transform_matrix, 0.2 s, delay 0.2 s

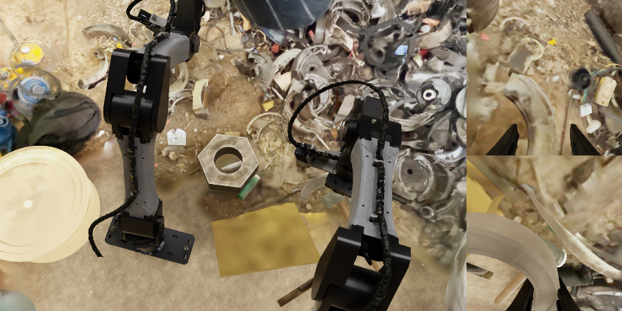R 354 -57 96, -2 -3 -100, 98 21 -2, 25. L 439 518 65, 35 63 -70, 86 9 51, 54. Camera -5 -50 928, 29 24 -93, 64 -77 0
right matrix: -0.210 0.978 -0.019 0.354 0.977 0.209 -0.028 -0.057 -0.023 -0.025 -0.999 0.096; gripper: 0.025
left matrix: -0.385 0.855 0.347 0.439 0.772 0.093 0.629 0.518 0.506 0.510 -0.696 0.065; gripper: 0.054

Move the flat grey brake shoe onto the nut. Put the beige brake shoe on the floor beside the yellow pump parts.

right matrix: -0.211 0.977 -0.019 0.351 0.977 0.211 -0.026 -0.048 -0.022 -0.024 -0.999 0.094; gripper: 0.000
left matrix: -0.388 0.853 0.349 0.439 0.771 0.093 0.630 0.518 0.506 0.513 -0.694 0.065; gripper: 0.014
